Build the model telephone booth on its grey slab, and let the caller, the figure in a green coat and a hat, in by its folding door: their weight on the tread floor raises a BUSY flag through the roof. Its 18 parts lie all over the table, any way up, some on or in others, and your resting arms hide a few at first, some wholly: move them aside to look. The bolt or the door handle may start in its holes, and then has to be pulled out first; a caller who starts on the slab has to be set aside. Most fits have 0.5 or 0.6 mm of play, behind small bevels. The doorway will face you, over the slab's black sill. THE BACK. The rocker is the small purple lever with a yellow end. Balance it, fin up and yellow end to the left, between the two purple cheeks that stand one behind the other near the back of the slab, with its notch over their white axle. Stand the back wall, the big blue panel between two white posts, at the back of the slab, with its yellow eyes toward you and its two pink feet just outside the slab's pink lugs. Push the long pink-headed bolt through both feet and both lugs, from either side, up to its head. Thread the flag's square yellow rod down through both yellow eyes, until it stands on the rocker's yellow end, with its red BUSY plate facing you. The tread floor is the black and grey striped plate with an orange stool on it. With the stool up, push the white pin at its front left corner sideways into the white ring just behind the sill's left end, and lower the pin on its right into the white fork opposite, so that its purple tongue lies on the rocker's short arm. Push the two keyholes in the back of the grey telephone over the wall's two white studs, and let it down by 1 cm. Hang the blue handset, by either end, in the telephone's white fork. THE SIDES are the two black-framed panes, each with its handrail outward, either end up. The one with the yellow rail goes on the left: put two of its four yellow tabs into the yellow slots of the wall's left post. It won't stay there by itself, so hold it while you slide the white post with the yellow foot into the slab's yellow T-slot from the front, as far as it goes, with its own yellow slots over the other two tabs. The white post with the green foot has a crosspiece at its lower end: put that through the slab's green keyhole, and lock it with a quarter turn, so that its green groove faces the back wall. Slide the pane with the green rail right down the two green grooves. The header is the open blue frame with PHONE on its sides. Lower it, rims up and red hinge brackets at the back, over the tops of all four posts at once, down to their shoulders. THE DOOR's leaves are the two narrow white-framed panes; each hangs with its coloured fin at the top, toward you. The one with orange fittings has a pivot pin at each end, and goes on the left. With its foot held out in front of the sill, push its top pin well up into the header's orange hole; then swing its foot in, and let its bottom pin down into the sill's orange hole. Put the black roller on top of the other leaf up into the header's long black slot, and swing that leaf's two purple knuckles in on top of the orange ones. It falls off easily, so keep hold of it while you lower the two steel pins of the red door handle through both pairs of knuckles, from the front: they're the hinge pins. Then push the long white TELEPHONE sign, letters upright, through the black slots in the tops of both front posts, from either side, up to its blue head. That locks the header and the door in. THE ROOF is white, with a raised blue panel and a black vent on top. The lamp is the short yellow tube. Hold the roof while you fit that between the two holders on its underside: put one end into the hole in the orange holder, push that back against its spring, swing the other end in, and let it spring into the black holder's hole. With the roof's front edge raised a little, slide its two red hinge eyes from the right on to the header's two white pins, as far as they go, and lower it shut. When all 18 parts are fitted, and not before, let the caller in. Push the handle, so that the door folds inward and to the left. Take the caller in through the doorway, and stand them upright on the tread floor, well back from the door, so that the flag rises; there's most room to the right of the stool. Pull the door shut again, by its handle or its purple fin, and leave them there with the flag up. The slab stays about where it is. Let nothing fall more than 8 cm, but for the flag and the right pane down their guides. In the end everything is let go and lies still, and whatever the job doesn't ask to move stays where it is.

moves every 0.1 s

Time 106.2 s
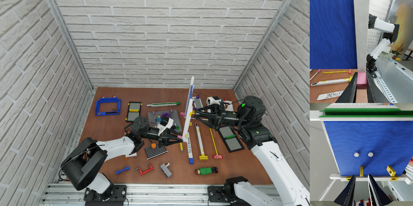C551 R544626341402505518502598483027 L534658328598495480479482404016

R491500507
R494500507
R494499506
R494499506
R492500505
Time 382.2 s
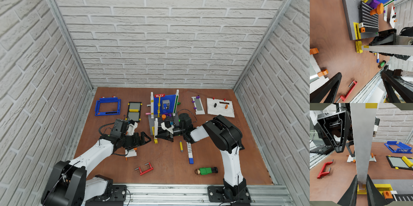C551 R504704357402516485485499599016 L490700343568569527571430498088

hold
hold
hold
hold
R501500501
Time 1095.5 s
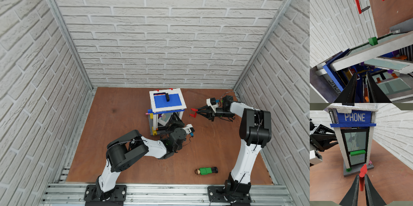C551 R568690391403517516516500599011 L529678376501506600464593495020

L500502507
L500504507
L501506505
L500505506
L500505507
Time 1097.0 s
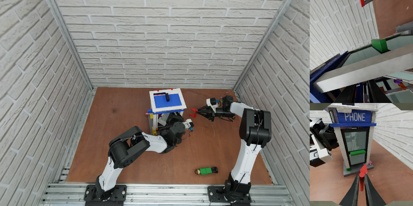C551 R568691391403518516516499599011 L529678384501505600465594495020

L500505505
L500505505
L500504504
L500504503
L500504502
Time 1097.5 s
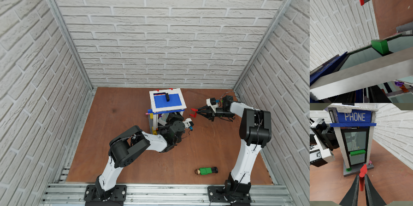C551 R568691391403518516516499599011 L529678386501506600465594495020

L500503502
L500503502
L500503501
L500503501
L499502500
hold
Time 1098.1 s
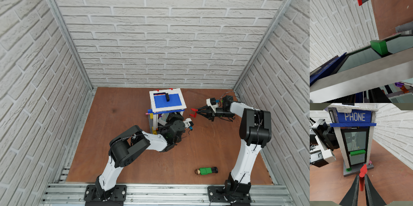C551 R568691391403518516516499599011 L529679386501506600464593494020

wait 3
L500501500
L500502501
L500502501500500500494
L500502502500500500494
L500501501500500500494
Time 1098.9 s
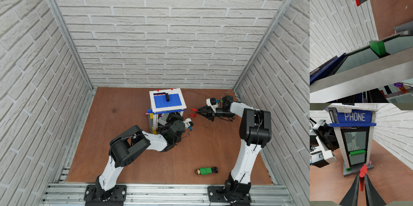C551 R568691391403518516516499599011 L529679386501507600464593494013

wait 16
L500499499
L500499497
L500499496
L500498494
L500498493
L499497491
L498497491
L498496489500499500495
L497496488500499500495
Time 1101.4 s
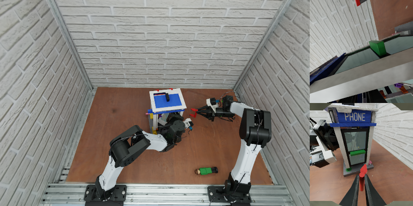C551 R568691391403518516516499599011 L529679386501507600464593494011

L497496487500500500490
L497495486500500500490
L497496487499500500491
L497496488
L497496489
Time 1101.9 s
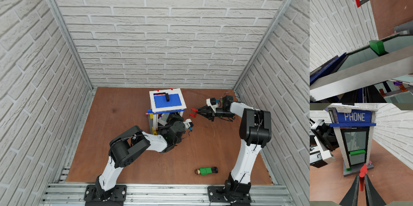C551 R568691391403518516516499599011 L529679385501507600463593494010

L497496490
L497496490
L498497492
L499498496
hold
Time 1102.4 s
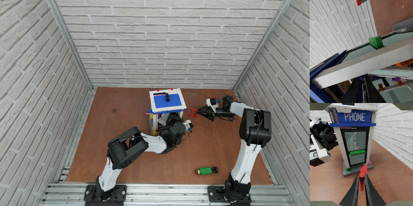C551 R568691391403518516516499599011 L528678383499508600464593493009

hold
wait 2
L501498500
L501497500
L500496499
L500495499
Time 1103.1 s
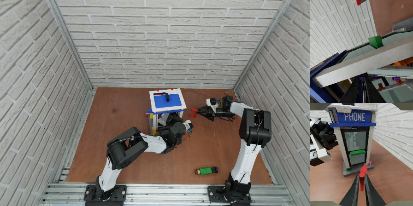C551 R568691391403518516516499599011 L528678382499508600463593492009

L500494498
L500494498
L500493498
L499492498
L499492498
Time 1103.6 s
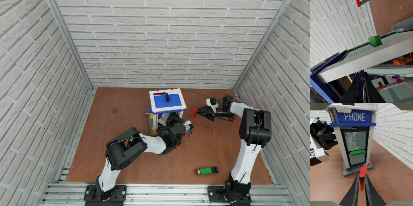C551 R568691391403518516516499599011 L528678381500509600463593492009

L499492498
L498491498
L498490498
L499490499
L499491500
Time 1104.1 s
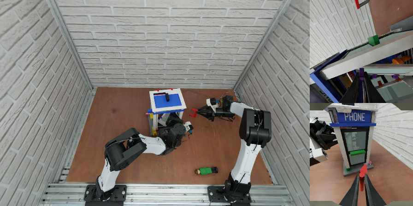C551 R568691391403518516516499599011 L528678380501509600463592492009

L500491500
L500491500
L499491500
L499491500
L499492501
L499494501
L499497502
L499498502
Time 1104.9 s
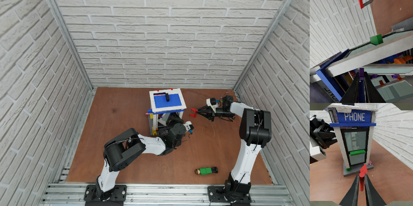C551 R568691391403518516516499599011 L528676380501508600463593493009

L499498502
L499498502
L499499502
hold
hold
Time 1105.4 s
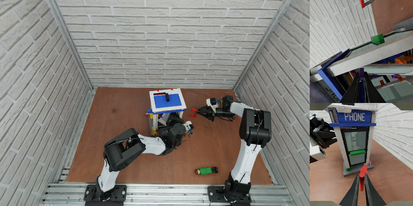C551 R568691391403518516516499599011 L528676380501508600463593493009

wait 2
L500500499
L500499498501500500493
L499499497
L498499497502499500493
L498501496
L498502495501500502493
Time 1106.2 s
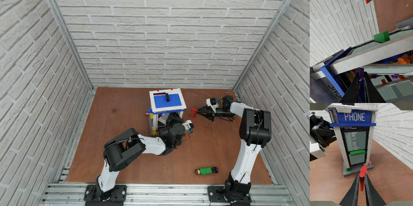C551 R568691391403518516516499599011 L528674380500505600465593495009

L498504494
L498505493501500502493
L498505493
L499505492
L499506493
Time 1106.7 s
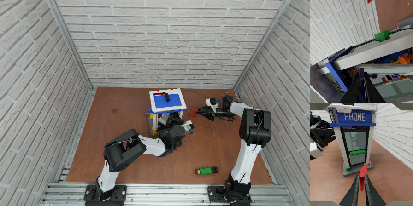C551 R568691391403518516516499599011 L528673378499503600465593497009

L499507493
L498507493499501501493
L498507493
L499506492
L499504492
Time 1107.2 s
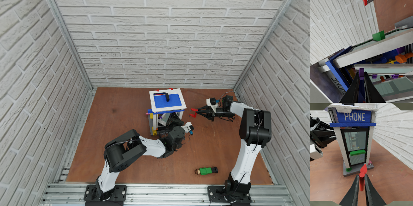C551 R568691391403518516516499599011 L528674377499504600464593496009

L499503492500501499493
L499502492
L498502493
L498501492499501498493
L498502492
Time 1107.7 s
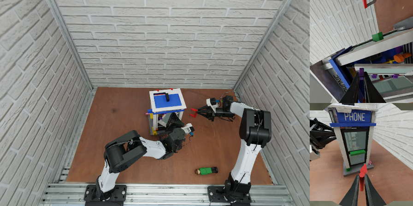C551 R568691391403518516516499599011 L528675375500503600465594497009

L499502491
L500504491
L499505491498500499493
L499506491
L498505491
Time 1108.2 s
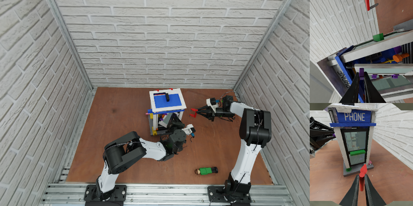C551 R568691391403518516516499599011 L529674373500503600467594497009

L498506491
L498506491498501500493
L499507490497500500493
L500506489497500500493
L500506488497500500493
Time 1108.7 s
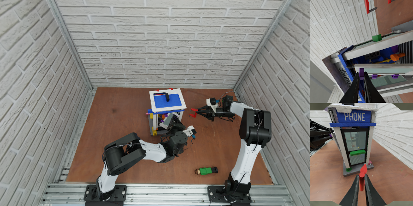C551 R568691391403518516516499599011 L530674370500504600469595496009

L500505489497500499493
L499505489496500499493
L499505490496500499493
L500505489496500500493
L500505489496499500493
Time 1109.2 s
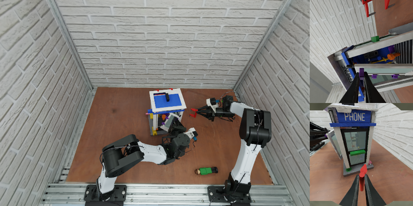C551 R568691392403518516516499599011 L530674367500507600471595494009

L500504489496499500493
L500502490496498499493
L501499490497498498493
L501498491497498498493
L501498490497498498493
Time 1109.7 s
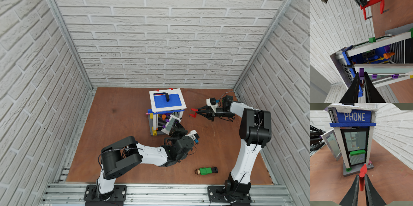C551 R568691392403518516516499599011 L531675363499510600472596490009

L500499490497498499493
L500499490497498499493
L499499493
L498500496
L497500497
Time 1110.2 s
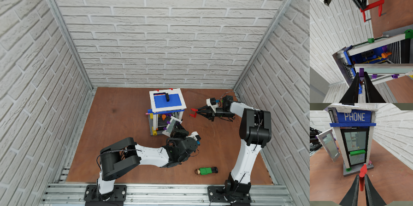C551 R568691392403518516516499599011 L532675361498512599473596488009

L497499498
L497498498
L498498498
L498497498
L499498499
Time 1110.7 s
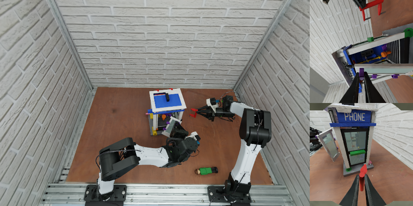C551 R568691392403518516516499599011 L531675360498513599473596487009

hold
hold
hold
hold
L500506491495502497493
L499512482489504494493
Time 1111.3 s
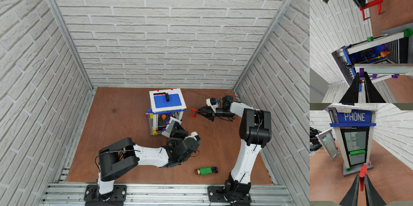C551 R568691392403518516516499599011 L531675359498515599475596485009

L499512474485506489493
L499511471481507485493
L496513471479505484493
L493516472476503484493
L487519472475500484493
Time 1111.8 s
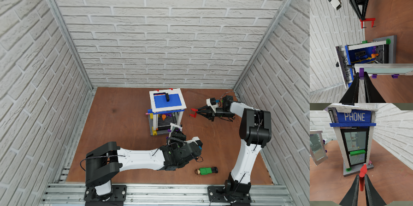C551 R568691392403518516516499599011 L531673349509533594494595468009

L483521471474498485493
L480520470473496486493
L480517470473494486493
L485519475473493486493
L489522480473493486493
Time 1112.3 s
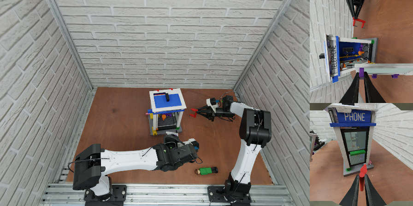C551 R568691392403518516516499599011 L525675340514555582516581443009

L492527485473491487493
L493530487473490488493
L491528489474488489493
L490528489474487490493
L489527487474486492493
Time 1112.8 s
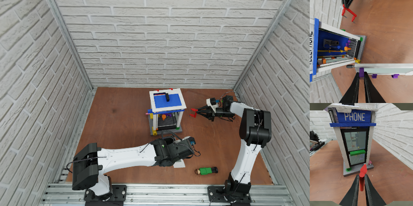C551 R568691392403518516516499599011 L523681336515573566537558427009

L489526486474486492493
L489525485474485493493
L489526484474485494493
L489524483474484495493
L490524483475483496493
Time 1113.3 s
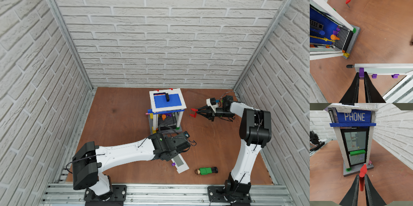C551 R568691392403518516516499599011 L520685333515585550555535424009

L490525482474482497493
L490526481474482498493
L490528481474481499493
L490527480474481500493
L491526481474480501493
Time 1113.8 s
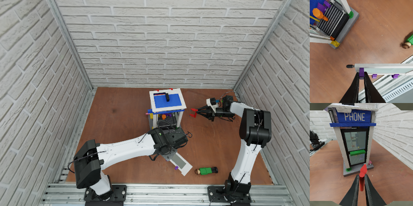C551 R568691392403518516516499599011 L518689328513595529575510435009

L491525481474480501493
L492524481474479502493
L491524480474479503493
L493523481474479503493
L493523481474479504493
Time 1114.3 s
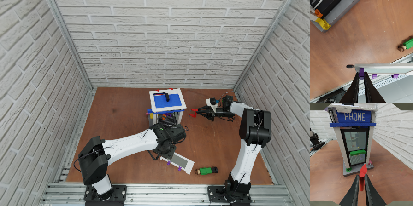C551 R568691392403518516516499599011 L517693324512599510590494456009

L494523482474478505493
L495523482475478505493
L494523483475479506493
L494523483476480506493
L495522485477481507493
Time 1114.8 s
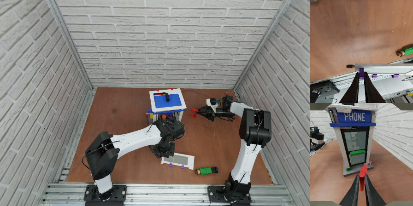C551 R568691392403518516516499599011 L517698322510599492598488482009

L495521485478483507493
L494519486479484507493
L493519486480485507493
L493517486481487507493
L493516486482489507493
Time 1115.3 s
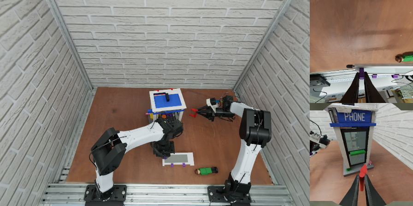C551 R568691392403518516516499599011 L517702322510597480599490502009

L493515487484490507493
L492515487484491507493
L492514487485491507493
L492514487484492507493
L491514487485493507493
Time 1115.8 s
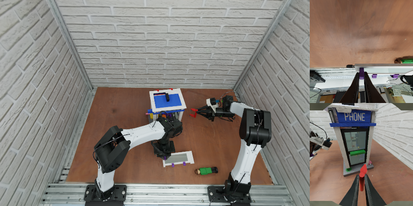C551 R568691392403518516516499599011 L518704321511596474599492512009

L491513487485493507493
L493515489487495506493
L495516491489496504493
L496522492490497503493
L497526493491498502493
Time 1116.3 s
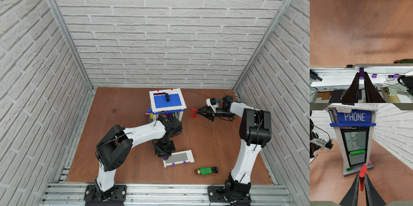C551 R568691392403518516516499599011 L519706322512595472598493517009

L496530492491499502493
L493528489491499504493
L490526487490499505493
L488523486489499506493
L486524484489499506493
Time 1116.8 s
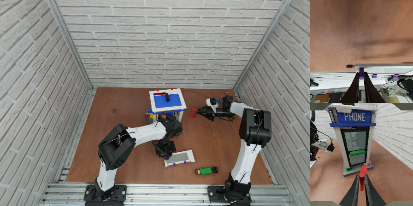C551 R568691392403518516516499599011 L520710323513595472598492517009

L484525483488499507493
L483524482488499508493
L484523483488499507493
L485521483488499507493
L485519484489499506493
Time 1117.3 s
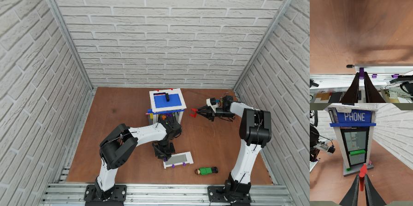C551 R568691392403518516516499599011 L519713322511595471598494518009

L486516485489499506493
L487515485489499506493
L487515485489499506493
L487515485489499506493
L487512486491500505493
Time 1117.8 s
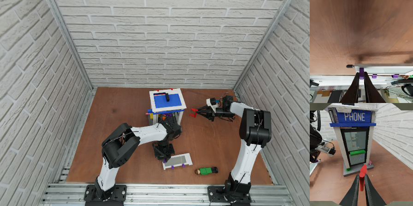C551 R568691392403518516516499599011 L518716321509594466598497519009

L490506489493500504493
L494501493496501502493
L498499497
hold
hold
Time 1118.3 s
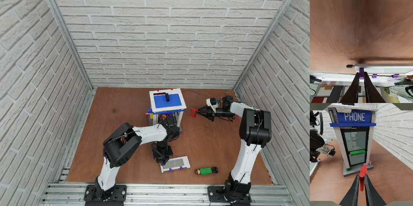C551 R568691392403518516516499599011 L515717318506592462598501519009

hold
hold
hold
hold
hold
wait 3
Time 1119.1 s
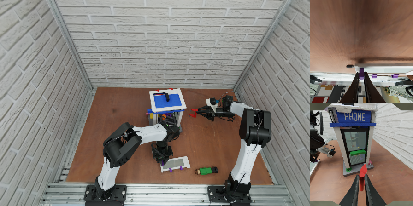C551 R568691392403518516516499599011 L515717318506592461598501518009

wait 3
L500503500
L500506500
L500508500
L500510501
L500511501501499499493
L500512501
